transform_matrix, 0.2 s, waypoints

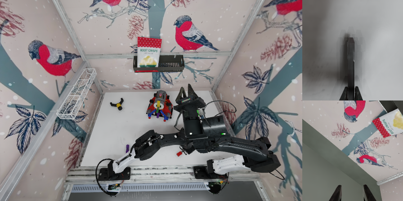R 219 -86 560, 98 -3 19, 15 72 -68, 26. L 150 -189 26, 5 -21 -98, -86 -51 6, 7. Camera -124 54 897, 64 1 -77, -1 -100 -2
right matrix: 0.112 0.153 0.982 0.219 -0.692 0.721 -0.033 -0.086 -0.713 -0.676 0.187 0.560; gripper: 0.026
left matrix: 0.511 -0.858 0.052 0.150 -0.835 -0.510 -0.208 -0.189 0.205 0.063 -0.977 0.026; gripper: 0.007

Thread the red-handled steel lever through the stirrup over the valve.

right matrix: 0.161 0.094 0.982 0.218 -0.745 0.665 0.059 -0.092 -0.648 -0.741 0.177 0.546; gripper: 0.027
left matrix: 0.802 -0.597 0.028 0.175 -0.544 -0.748 -0.382 -0.176 0.249 0.291 -0.924 0.117; gripper: 0.000
